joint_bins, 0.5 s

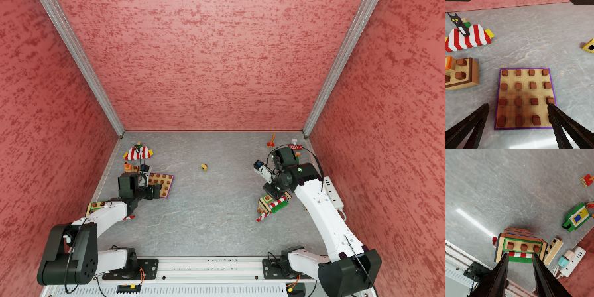R joints 14 70 70 -70 -1 -31, 249 -239 192, 32 10 -94, 68 -71 16, 37. L joints 1 75 27 4 6 7, 334 290 60, 72 -10 -69, -15 -99 -1, 92. Camera -122 -36 893, 63 -1 -77, -1 -100 1

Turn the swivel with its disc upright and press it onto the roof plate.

128 128 128 128 128 128 101 107 171 217 57 126 135 211
